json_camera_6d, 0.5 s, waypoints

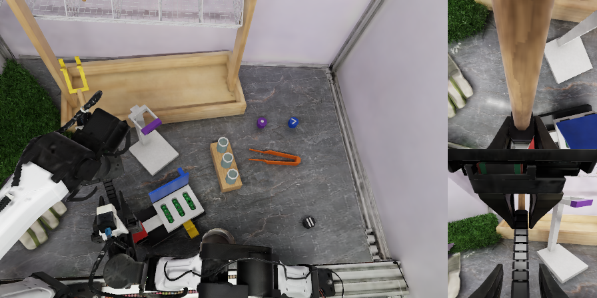R -266 120 706, -31 -89 35, 94 -24 23, 39. L -285 43 703, -22 8 97, 94 -24 24, 20. Camera 865, 11 -43 -90
{"right": {"position": [-0.266, 0.120, 0.706], "rotation": [0.118, -0.396, -0.911, 0.943, -0.242, 0.228], "gripper": 0.039}, "left": {"position": [-0.285, 0.043, 0.703], "rotation": [-0.254, -0.967, 0.024, 0.941, -0.241, 0.237], "gripper": 0.020}}

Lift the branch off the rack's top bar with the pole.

{"right": {"position": [-0.274, 0.096, 0.711], "rotation": [0.120, -0.391, -0.913, 0.941, -0.248, 0.230], "gripper": 0.039}, "left": {"position": [-0.285, 0.043, 0.703], "rotation": [-0.254, -0.967, 0.023, 0.941, -0.241, 0.237], "gripper": 0.000}}
